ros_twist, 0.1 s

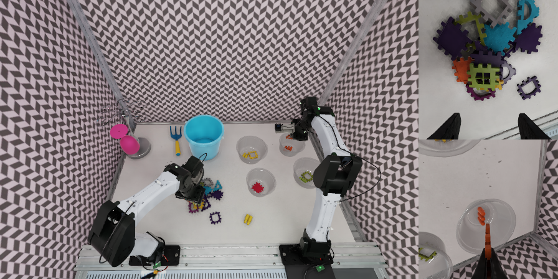R 491 -341 174, 33 0 -94, 93 -15 32, 4. L 205 149 98, 4 -17 -98, -32 -93 15, 66. Camera -103 74 892, 63 1 -78, 0 -100 -1

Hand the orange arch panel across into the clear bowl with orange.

right_twist: {linear: {x: 0.116, y: -0.041, z: -0.175}, angular: {x: -0.03, y: -0.21, z: -0.03}}
right_gripper: {position: 0.000}
left_twist: {linear: {x: 0.004, y: 0.001, z: -0.005}, angular: {x: 0.04, y: 0.02, z: -0.02}}
left_gripper: {position: 0.067}
